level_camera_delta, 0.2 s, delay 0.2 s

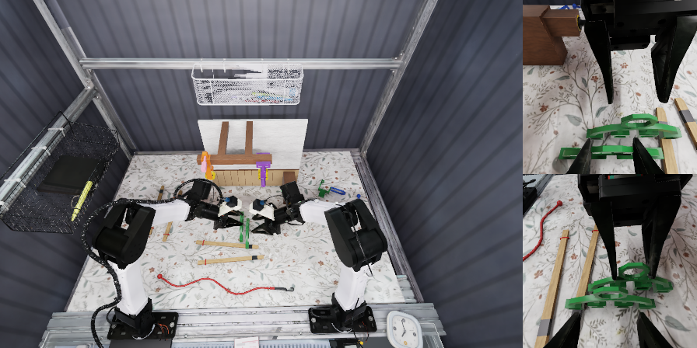R -24 815 434, -86 52 -3, 0 7 100, 49. L -83 819 460, 87 49 1, 1 0 -100, 33. Camera 891, 0 77 64, 100 0 0

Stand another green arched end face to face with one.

R483498501500499504501 L499506502500501499467
